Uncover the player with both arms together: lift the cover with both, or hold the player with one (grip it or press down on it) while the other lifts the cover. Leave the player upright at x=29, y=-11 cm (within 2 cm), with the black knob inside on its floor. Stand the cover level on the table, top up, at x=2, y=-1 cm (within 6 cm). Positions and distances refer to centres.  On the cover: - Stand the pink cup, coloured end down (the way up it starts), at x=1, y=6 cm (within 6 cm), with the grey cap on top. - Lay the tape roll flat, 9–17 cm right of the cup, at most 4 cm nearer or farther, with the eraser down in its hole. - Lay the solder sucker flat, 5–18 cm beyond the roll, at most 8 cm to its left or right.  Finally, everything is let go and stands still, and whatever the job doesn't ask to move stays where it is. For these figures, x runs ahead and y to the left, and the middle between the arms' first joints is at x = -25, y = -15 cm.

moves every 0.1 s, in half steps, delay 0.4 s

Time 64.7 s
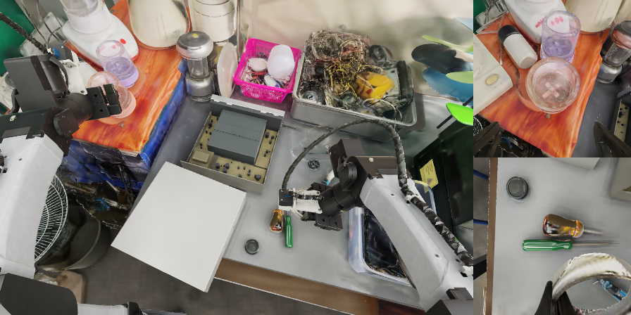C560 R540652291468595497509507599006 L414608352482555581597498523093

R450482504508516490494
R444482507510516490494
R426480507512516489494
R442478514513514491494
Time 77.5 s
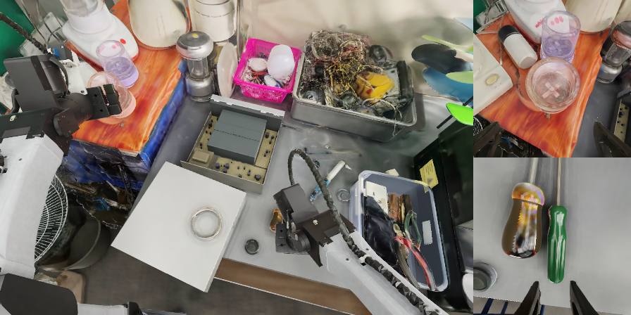C560 R534667280501599515600500496032 L414608352482555581597498523093

R505510507
R505510507
R505510507
R504510507
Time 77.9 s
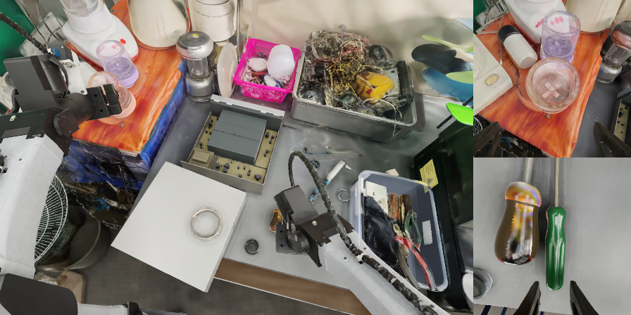C560 R534669280501599516600500495032 L414608352482555581597498523093

R504510507
R505510507
R505510507
R504508507
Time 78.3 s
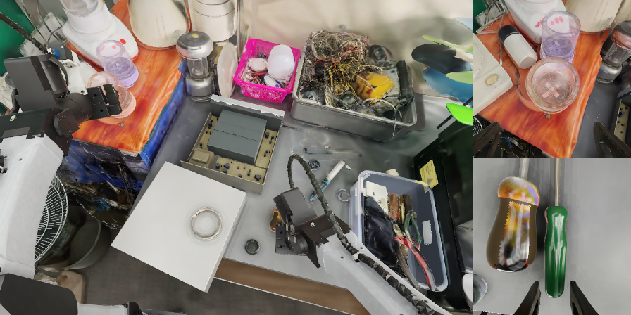C560 R534671280501599516600500495032 L414608352482555581597498523093

R504510507
R504512509
R505510507
R500500500500500500500
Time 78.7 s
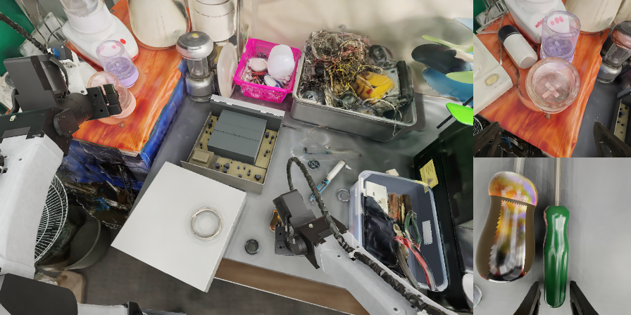C560 R535674280501599516600500495032 L414608352482555581597498523093

R500500500
R502498500
hold
R500498500500500500468
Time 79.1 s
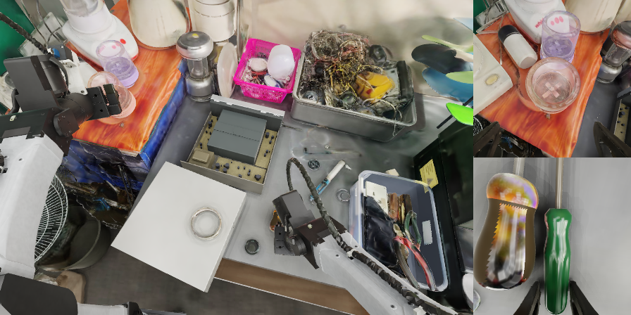C560 R534675280501599517600500495032 L414608352482555581597498523093

R500498502500500500468
R500498500500500500481
R502498500500500500481
R502498500500500500481
hold
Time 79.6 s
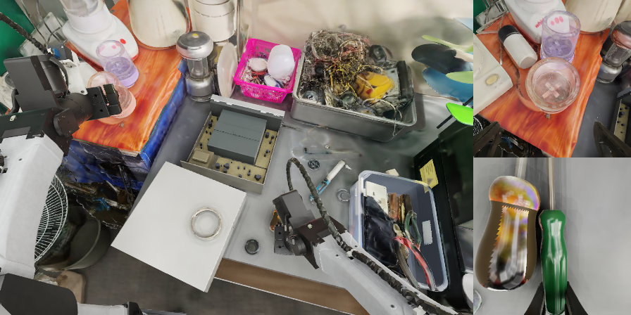C560 R534675280500599517600500495019 L414608352482555581597498523093

R502496500
R508492498500514500490
R514488499500528500490
R520490498500536500490
R524494497500540498490
R524496497499538496490
R520496496499526496490
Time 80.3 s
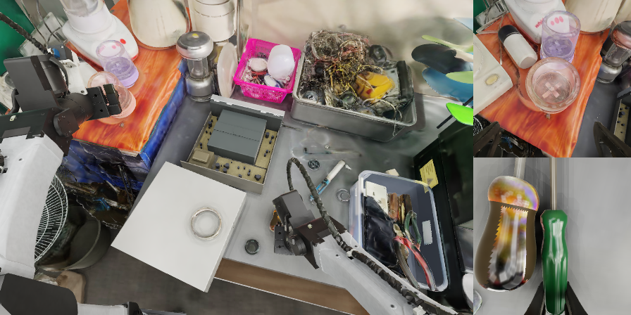C560 R534675280500599517600501493019 L414608352482555581597498523093

R516496497499516496490
R514496497499510496490
R514496497499508496490
R514496497499506496490
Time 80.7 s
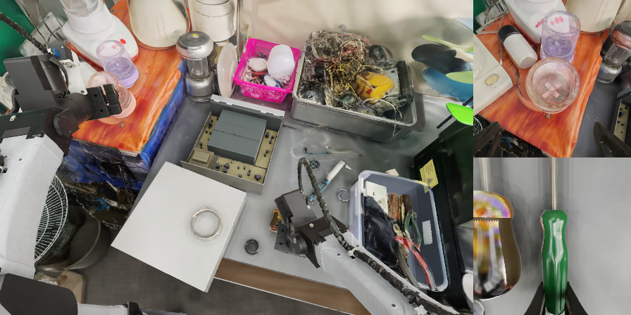C560 R536675280502599517597502477019 L414608352482555581597498523093

R512496498499504496490
R512496498499504496490
R512496498499504496490
R512496498499504496490
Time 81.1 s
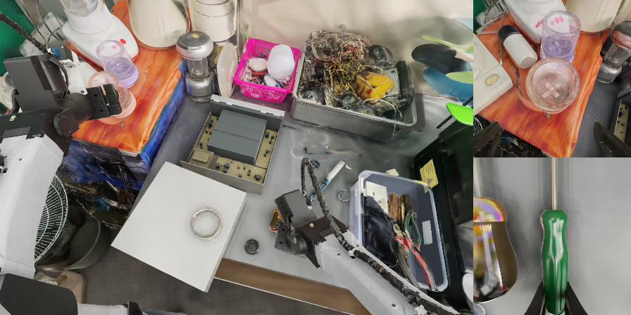C560 R536675281503599517596502473019 L414608352482555581597498523093

R512496498
R512496498
R512496498
R506496499
R502496500
R502496500
R500496500
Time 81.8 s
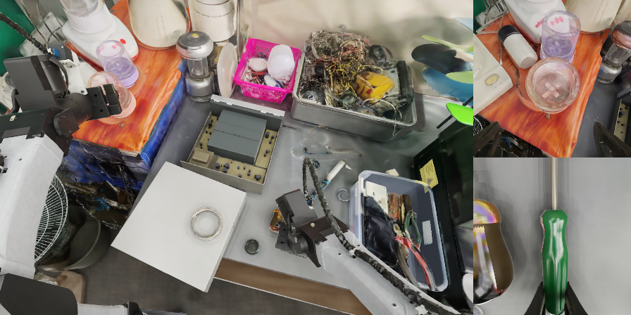C560 R537675280504599516596501471019 L414608352482555581597498523093

R502496500
R502496500
R502496500
R502496500
R502496500
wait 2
R498496502
R497496505
R497498505
R497498505
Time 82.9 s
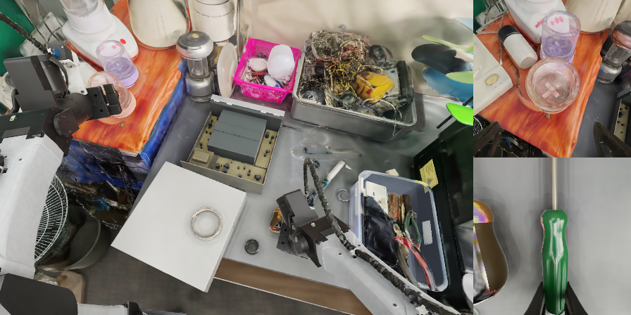C560 R538675280505599515596500471019 L414608352482555581597498523093

R497498505502500502521
R497498505502500502521
R497498505502500502518
R497498505
R496500503
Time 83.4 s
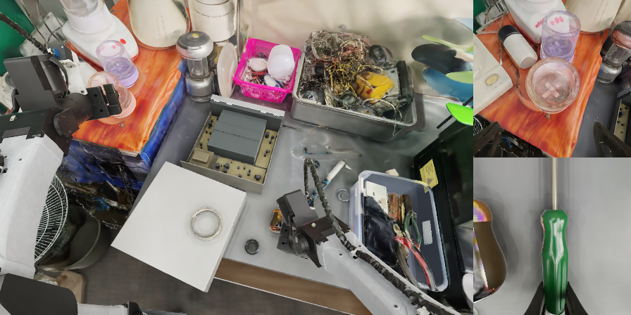C560 R538674280505599515596499471020 L414608352482555581597498523093

R496500503
R496482503
R496464503
R509442523502506500500
R521428547506512499500
R538444566505516497500
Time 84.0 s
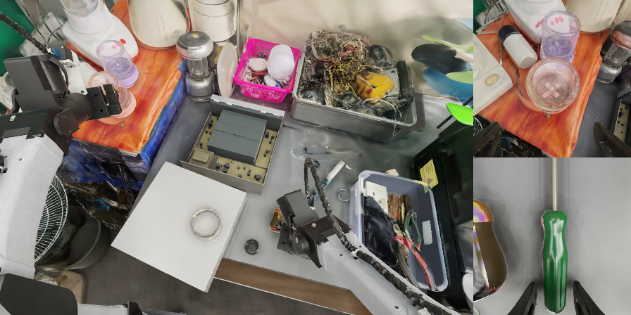C560 R538674280505599516596500471039 L414608352482555581597498523093

R546470566503518495500
R550494568501516494500
R532504547499510494500
R529500555503508495500
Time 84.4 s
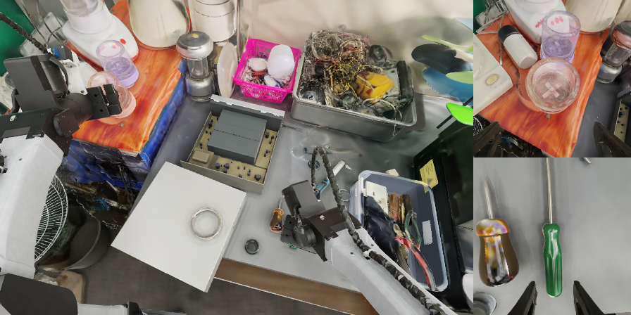C560 R540666284506598519594501466039 L414608352482555581597498523093

R532494567507510496500
R543492585509516496500
R532496567507510496500
R532496567507510496500
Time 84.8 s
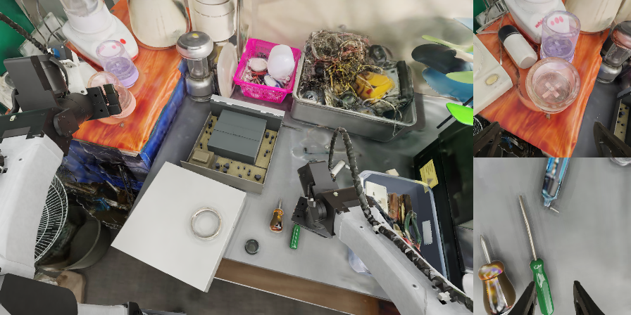C560 R548664293510598518590499456039 L414608352482555581597498523093

R535496573507512496500
R546496587507516496500
R533500565505512497500
R533500563505512497500
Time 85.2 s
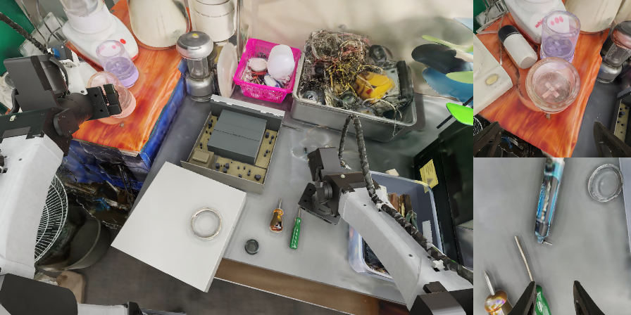C560 R554663302514597520586498448039 L414608352482555581597498523093

R531500563505514497500
R537498572507516496500
R535502562505516497500
R529506551505512497500
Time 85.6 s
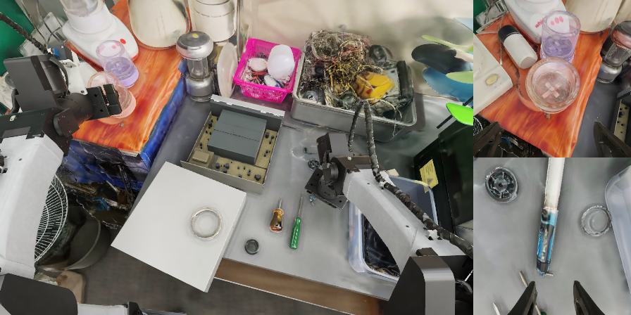C560 R560663311517596521581499442039 L414608352482555581597498523093

R523508544504510497500
R518512539504508497500
R515512536504508497500
R512510530502508498500
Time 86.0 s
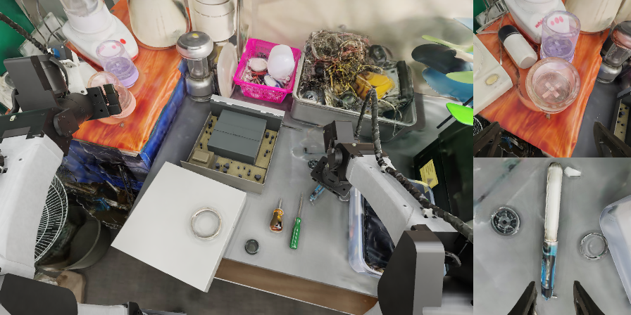C560 R565662320520595523577499436039 L414608352482555581597498523093

R512510530502506500500
R512508530504506499500
R512510528504506499500
R509512527
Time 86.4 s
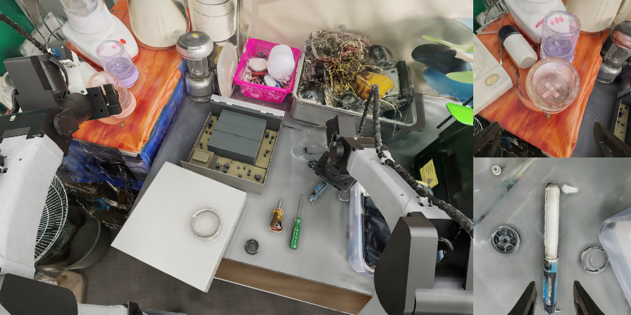C560 R568663324522595522574498433039 L414608352482555581597498523093

R505510524
R504508520
R502506518
R502506518
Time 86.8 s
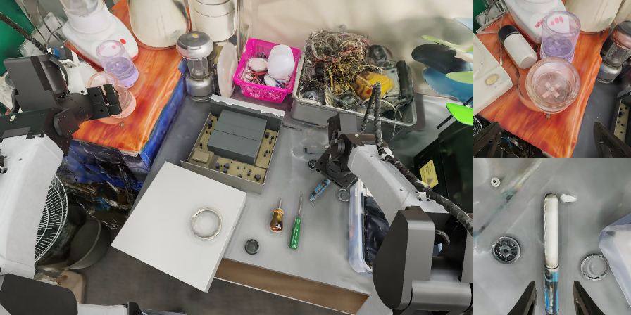C560 R570663326523595522572499431039 L414608352482555581597498523093

R502506518
R502506518
R502506518
R501506516
R500504510
R501500506
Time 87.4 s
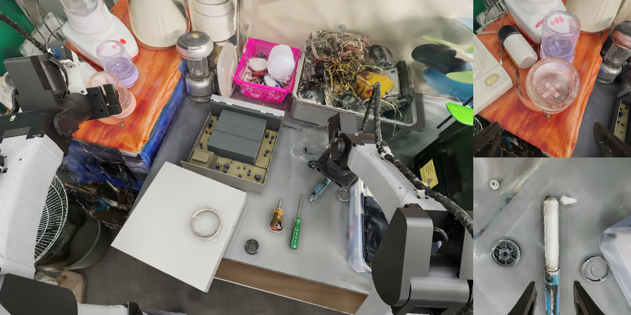C560 R570664327523595522572499430039 L414608352482555581597498523093

R501498504
R501498504
R501498504
R501498504
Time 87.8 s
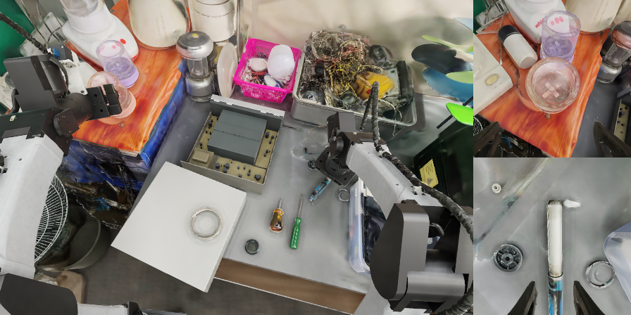C560 R571665328523595523572499430039 L414608352482555581597498523093

hold
R501500504
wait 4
R500506498
R499512496
R499514494498498498500
R498520490
R497526486
R497528484
R497530484
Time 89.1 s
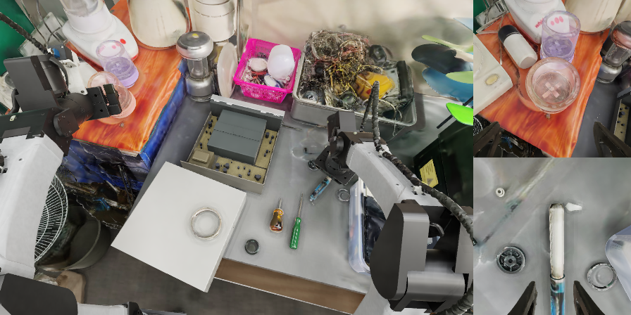C560 R571664330524594524572500430039 L414608352482555581597498523093

R497532486
R498528488
R498530488
R498530488
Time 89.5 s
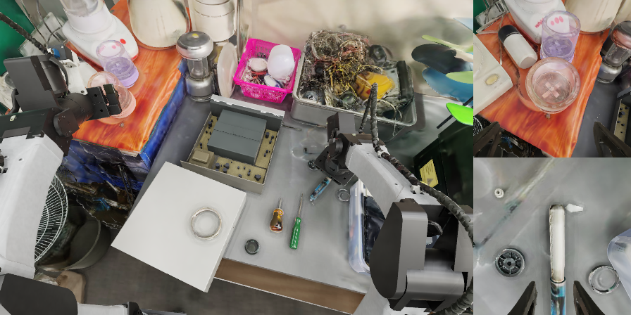C560 R571666330524594525571500430039 L414608352482555581597498523093

R497528486
R497530486
R497530486
R497528486
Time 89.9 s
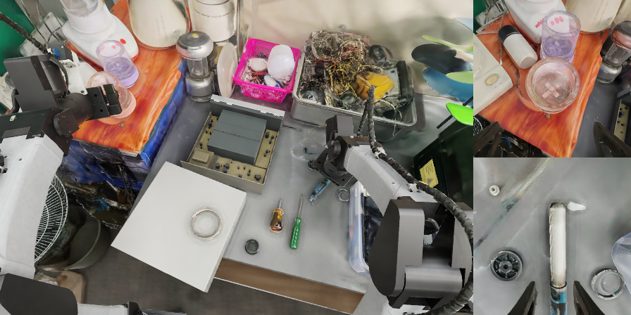C560 R571668330524594525571500430039 L414608352482555581597498523093

R497530486
R497530486
R497530486
R497530486
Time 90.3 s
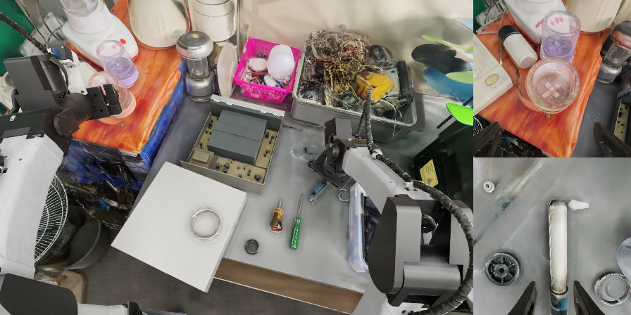C560 R571670330524594525571500430039 L414608352482555581597498523093

R497530486
R497528486
R497530486
R497532484
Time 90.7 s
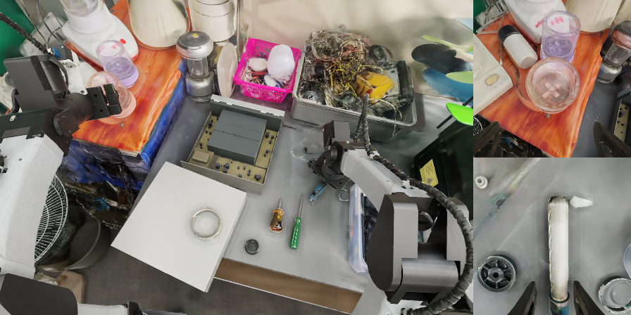C560 R571673330524594524571500430039 L414608352482555581597498523093

R497532482494498501500
R496538478492498502500
R500500500500500500500
R500500500
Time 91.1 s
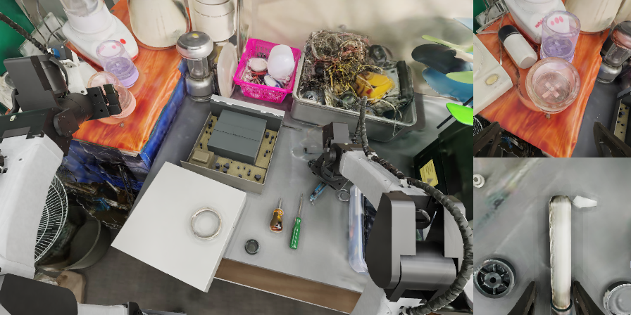C560 R571674330524594526571501430039 L414608352482555581597498523093

hold
R499502496
R499504494
R497504495
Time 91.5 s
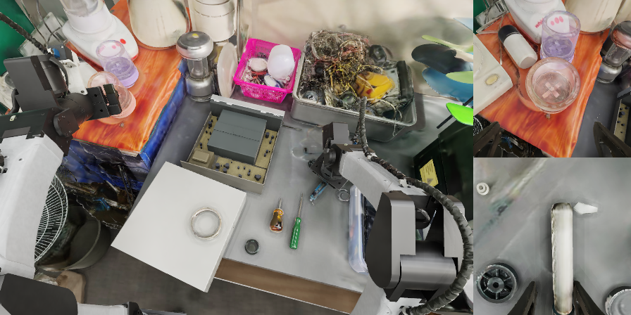C560 R572674331525593527571501430039 L414608352482555581597498523093

R497504495498498500461
R497504495498498500461
R497504495498498500481
R497504495498498500481
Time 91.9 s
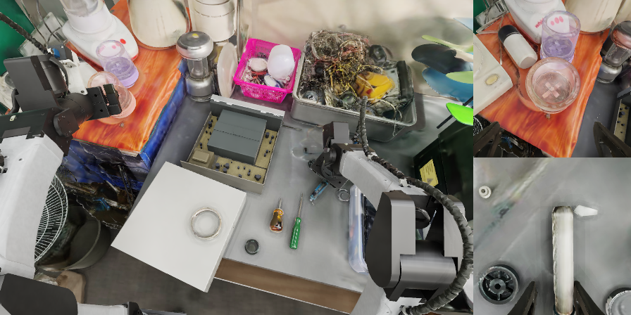C560 R572674332526593528571502430039 L414608352482555581597498523093

R497504495498498500481
R497502495
R497502495
R497462495
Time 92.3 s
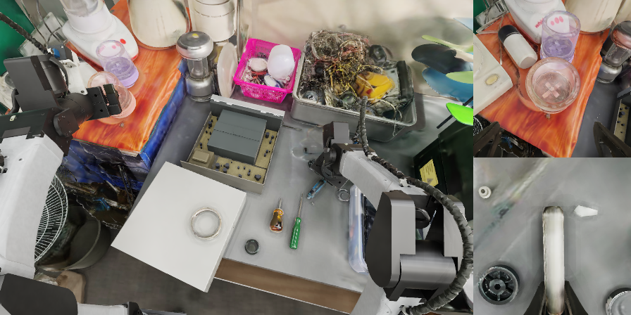C560 R572674332526593528571502430019 L414608352482555581597498523093

R497420495
R493384495498480500490
R487358498502464502490
R467362490504450501490
R450382483502444502490
R424422474498442502490
R407448474497444505490
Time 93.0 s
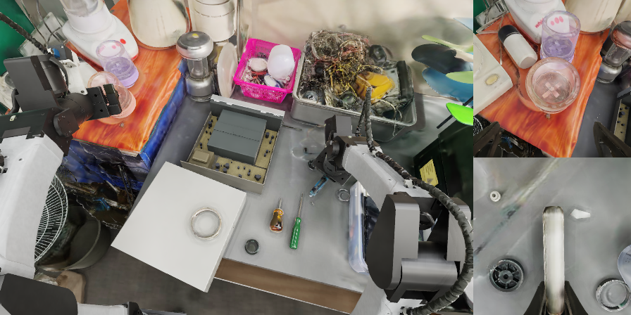C560 R572667332525593526573500432019 L414608352482555581597498523093

R406464480499452504490
R404472478501454506490
R405478474501456504490
R407480472501458504490
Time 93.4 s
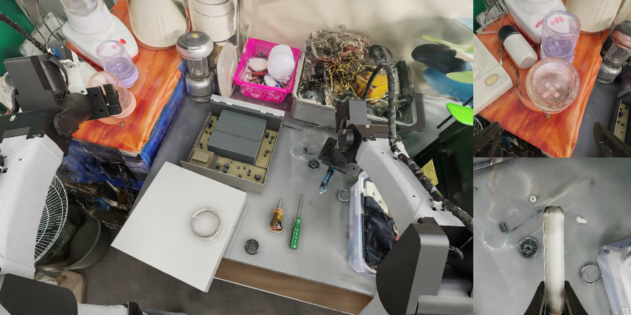C560 R568652331519593532587500450019 L414608352482555581597498523093

R401476475503458505490
R399476475503458505490
R406476476503460505490
R403478474503458505490
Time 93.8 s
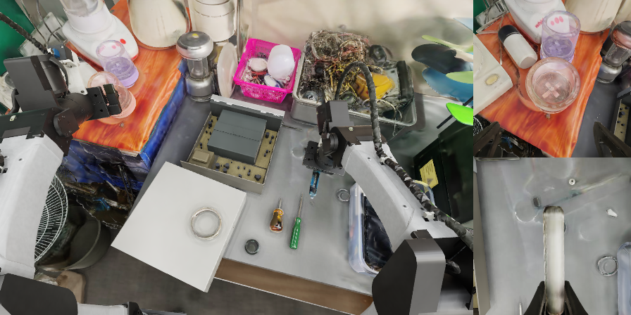C560 R554650329512593534595499470019 L414608352482555581597498523093

R403478472503458505490
R407478472503460505490
R403478472504458507490
R401476473504458507490
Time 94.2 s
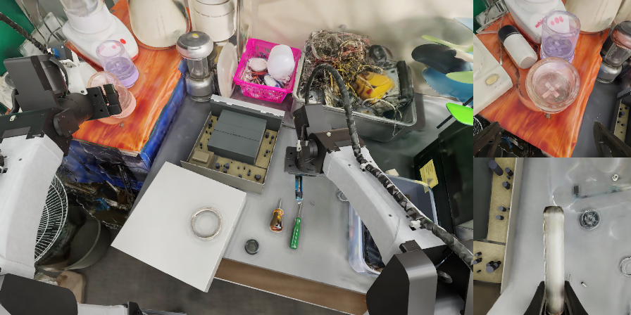C560 R541650326505594535599499489019 L414608352482555581597498523093

R405476474504460507490
R403474474504458507490
R400474477504458507490
R403472483504458507490
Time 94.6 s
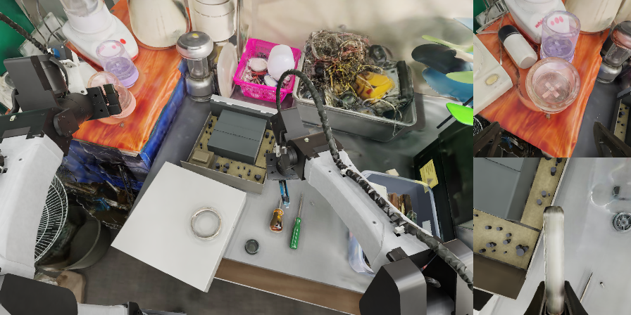C560 R528650323498594535600499508019 L414608352482555581597498523093

R398478481502458508490
R400486479499458506490
R404492476497458505490
R401492473497458505490
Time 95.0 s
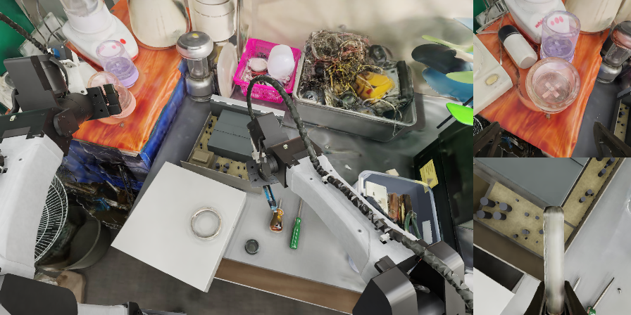C560 R514648320491593534596499527019 L414608352482555581597498523093

R399490473497456505490
R405490472497458505490
R402492470497454505490
R408496469497454505490
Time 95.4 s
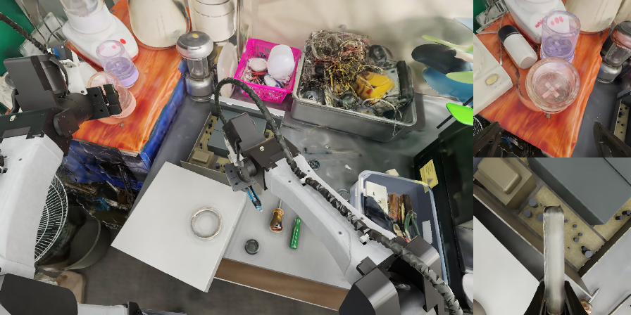C560 R501647318484593533589499545019 L414608352482555581597498523093

R419498473497458505490
R434510474495456505490
R449518478495456505490
R459520480497458507490
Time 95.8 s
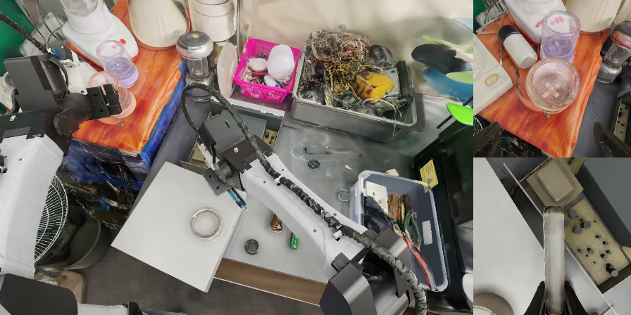C560 R487647316478593529579499561019 L414608352482555581597498523093

R466518482497466507490
R471514485498474509490
R475518485498478509490
R478524484495482507490
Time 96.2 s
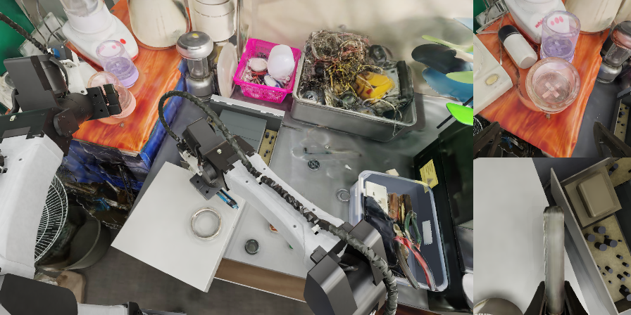C560 R480650314475594523566500575019 L414608352482555581597498523093

R481526485495484507490
R481524487495486507490
R483520487497486507490
R483514487497488507490
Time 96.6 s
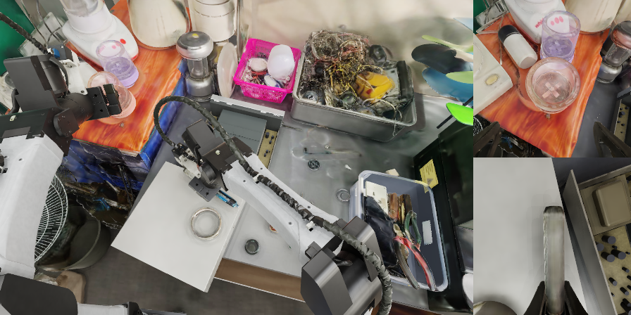C560 R478652314472594521558500581019 L414608352482555581597498523093

R487512484495490505490
R489510484493492504490
R490510482493494504490
R490510482493494504490
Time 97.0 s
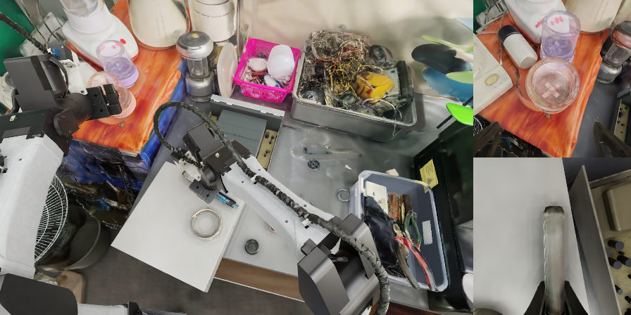C560 R477655314470593520555499583019 L414608352482555581597498523093

R490510482493494504490
R491510484493494504490
R491510484493494504490
R491510484493494504490
R490510482493494504490
R490510482493494504490
R493510485493494504490
R493510485493496504490
R493510485493496504490
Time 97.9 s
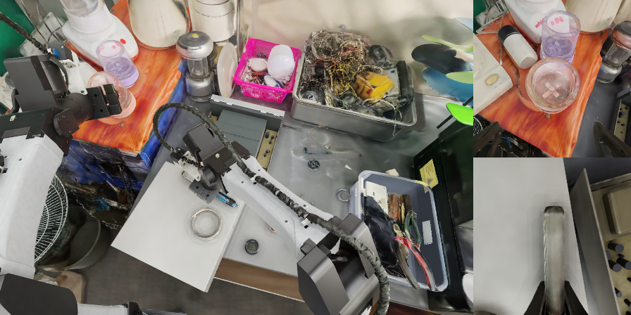C560 R477655314470593521554499584019 L414608352482555581597498523093

R493510485495496503490
R493510487495496503490
R495510487494496501490
R495508487494496501490
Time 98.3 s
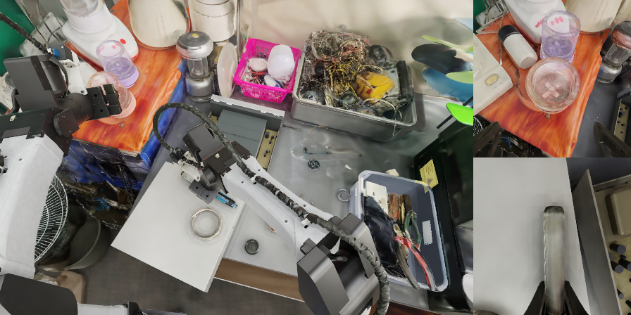C560 R477655314469593520554500584020 L414608352482555581597498523093

R495508487494496501490
R495508487494496501490
R495508487494496501490
R495508487494496501490
